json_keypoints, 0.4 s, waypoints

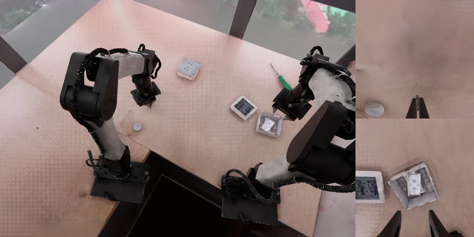R 266 -316 109, 7 -3 -100, -59 -81 -1, 37. L 279 191 29, -6 -2 -100, 63 -77 -2, 4. Camera -114 6 733, 44 7 -90, 15 -99 0
{"right": {"points": [258.5, -312.0, 228.6, 283.0, -292.7, 109.3, 249.7, -338.4, 108.5]}, "left": {"points": [286.2, 192.8, 149.2, 286.7, 181.4, 29.2, 271.4, 200.0, 29.8]}}

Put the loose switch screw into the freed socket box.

{"right": {"points": [249.2, -321.2, 253.5, 277.3, -307.6, 134.3, 244.7, -352.9, 134.5]}, "left": {"points": [285.2, 139.2, 177.8, 295.6, 120.8, 59.3, 284.2, 137.2, 57.4]}}
